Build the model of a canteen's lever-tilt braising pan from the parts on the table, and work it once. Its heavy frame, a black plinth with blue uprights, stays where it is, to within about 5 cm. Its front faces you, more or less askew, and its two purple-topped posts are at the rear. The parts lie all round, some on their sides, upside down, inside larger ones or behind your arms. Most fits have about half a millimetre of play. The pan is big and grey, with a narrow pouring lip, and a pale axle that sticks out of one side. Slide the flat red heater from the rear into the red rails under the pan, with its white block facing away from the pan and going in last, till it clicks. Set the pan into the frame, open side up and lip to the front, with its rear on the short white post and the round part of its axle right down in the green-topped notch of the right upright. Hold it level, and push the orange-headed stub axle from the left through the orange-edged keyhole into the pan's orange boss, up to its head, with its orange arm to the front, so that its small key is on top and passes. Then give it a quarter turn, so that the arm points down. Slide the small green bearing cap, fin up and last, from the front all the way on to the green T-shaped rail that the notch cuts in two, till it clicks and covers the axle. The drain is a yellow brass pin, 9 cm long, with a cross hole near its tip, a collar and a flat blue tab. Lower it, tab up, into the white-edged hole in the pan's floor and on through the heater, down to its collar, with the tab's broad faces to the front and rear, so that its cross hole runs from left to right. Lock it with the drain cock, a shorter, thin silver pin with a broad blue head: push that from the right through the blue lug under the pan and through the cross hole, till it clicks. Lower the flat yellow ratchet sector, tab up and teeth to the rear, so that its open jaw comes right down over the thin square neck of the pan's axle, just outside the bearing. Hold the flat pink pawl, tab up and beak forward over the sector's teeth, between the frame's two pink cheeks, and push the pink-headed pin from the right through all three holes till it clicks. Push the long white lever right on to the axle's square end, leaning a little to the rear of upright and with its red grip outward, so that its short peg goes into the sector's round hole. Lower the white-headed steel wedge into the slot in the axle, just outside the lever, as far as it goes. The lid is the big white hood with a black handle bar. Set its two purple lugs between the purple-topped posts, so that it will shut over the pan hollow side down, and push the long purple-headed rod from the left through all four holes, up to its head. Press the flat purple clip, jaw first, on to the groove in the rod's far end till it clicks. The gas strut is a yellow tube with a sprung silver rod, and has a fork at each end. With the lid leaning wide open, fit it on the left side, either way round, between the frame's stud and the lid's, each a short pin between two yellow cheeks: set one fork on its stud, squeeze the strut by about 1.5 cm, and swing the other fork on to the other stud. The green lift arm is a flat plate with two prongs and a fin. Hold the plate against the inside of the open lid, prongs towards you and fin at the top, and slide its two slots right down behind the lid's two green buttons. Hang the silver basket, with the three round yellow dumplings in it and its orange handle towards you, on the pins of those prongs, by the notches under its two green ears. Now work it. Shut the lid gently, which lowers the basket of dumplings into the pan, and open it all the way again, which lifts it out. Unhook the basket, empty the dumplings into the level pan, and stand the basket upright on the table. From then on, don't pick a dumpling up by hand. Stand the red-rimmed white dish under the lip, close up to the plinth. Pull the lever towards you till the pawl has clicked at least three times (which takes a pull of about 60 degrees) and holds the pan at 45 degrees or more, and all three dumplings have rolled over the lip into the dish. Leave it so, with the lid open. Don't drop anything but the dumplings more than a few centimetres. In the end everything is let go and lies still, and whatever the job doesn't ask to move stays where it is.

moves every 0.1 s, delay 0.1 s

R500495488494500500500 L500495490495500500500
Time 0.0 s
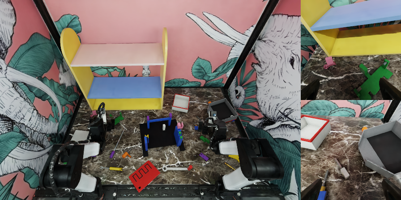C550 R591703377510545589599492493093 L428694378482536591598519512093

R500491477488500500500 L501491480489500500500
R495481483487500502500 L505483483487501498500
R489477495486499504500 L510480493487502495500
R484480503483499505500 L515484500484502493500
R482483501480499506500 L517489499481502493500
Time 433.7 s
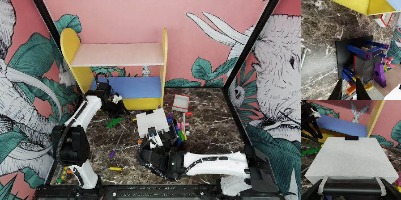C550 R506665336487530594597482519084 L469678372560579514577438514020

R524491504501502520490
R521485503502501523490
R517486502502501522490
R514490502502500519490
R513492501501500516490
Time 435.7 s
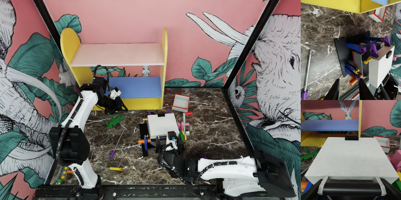C550 R520675338484526595599506515084 L467669372560579512580440496034

R498497500 L531511496501530498500
R499497500 L529509496501527497500
R499498500 L527507496501523497500
R499497500 L523507495499518497500
R500497500 L515506495498512497500
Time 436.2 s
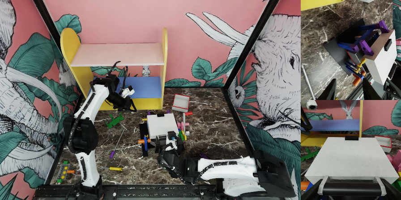C550 R519675337483526595599507516084 L478671373561579497574442466040

R500498500 L513507496497510497500
R500498500 L512507496496508497500
R500498500 L514507497497508497500
R500498500 L515509496496509497500
R500498500 L514508497496508497500
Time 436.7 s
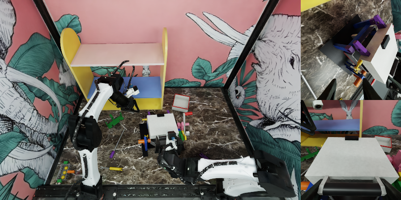C550 R519675337483526595598507516084 L481672373561579492569443456040

R500498500 L514508498496508497500
R500498500 L512508497496506497500
R500498500 L509507496495504497500
R500498500 L507506496495503497500
L506506497494502498500
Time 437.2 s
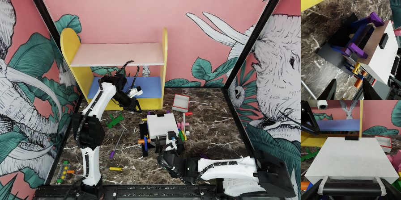C550 R519675337483526595598508516084 L484672373560579489565443450040

L506506497494501498500
L505507497494501498500
L504507496495501498500
L503504497496501499500
L502501498
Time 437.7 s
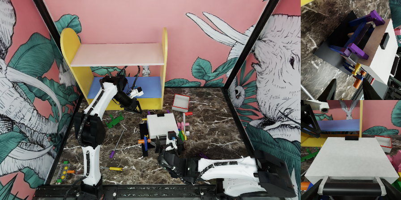C550 R519675337483526595598508516084 L485674372561578485564440451040

hold
hold
hold
hold
hold
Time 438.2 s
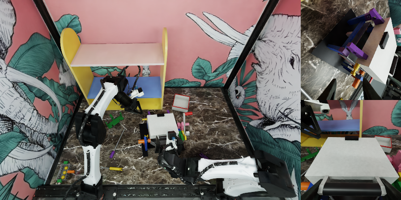C550 R519675337483526595598508516084 L486674372562577483563439452040

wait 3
R500503501
R501506501501500501490
R501506501
R501507501
R503510500
R504512500500500496490
